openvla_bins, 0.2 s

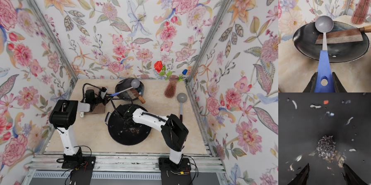R -55 232 835, -4 46 89, 99 -8 8, 64. L -237 30 993, 73 -27 62, 64 59 -49, 25. Camera 875, 1 -64 -77

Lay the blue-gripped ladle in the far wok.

128 128 128 128 128 128 175 128 128 128 128 128 128 0
